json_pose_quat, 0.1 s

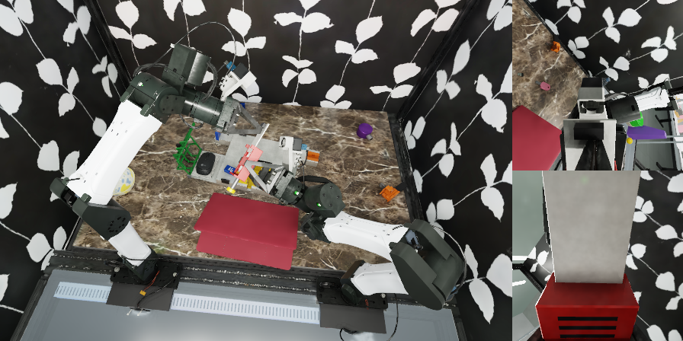R 179 16 378, 18 85 50, 59 31 -75, 50. L 241 4 428, -3 -92 -40, -58 -30 76, 0. Camera -175 -28 909, 54 4 -84, 9 -100 2
{"right": {"position": [0.179, 0.016, 0.378], "rotation": [0.806, -0.495, -0.080, -0.314], "gripper": 0.050}, "left": {"position": [0.241, 0.004, 0.428], "rotation": [0.528, 0.793, -0.264, 0.154], "gripper": 0.000}}

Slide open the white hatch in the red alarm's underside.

{"right": {"position": [0.179, 0.017, 0.377], "rotation": [0.805, -0.498, -0.081, -0.310], "gripper": 0.008}, "left": {"position": [0.251, 0.000, 0.428], "rotation": [0.523, 0.793, -0.263, 0.168]}}
